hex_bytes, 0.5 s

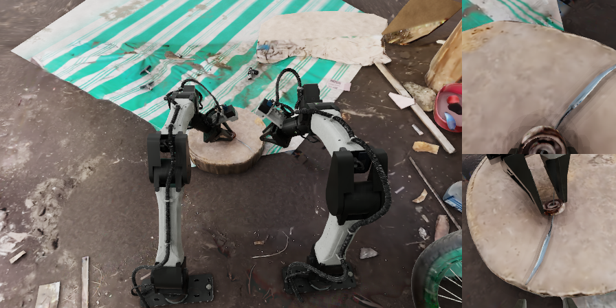R 95 723 549, -69 68 26, 40 6 91, 24. L -21 795 606, 77 63 3, 5 -2 -100, 30. Camera 878, -2 83 55, 100 2 0

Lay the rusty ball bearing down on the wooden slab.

7FA7F97EE800802806BE984180082980A4B1815FFF
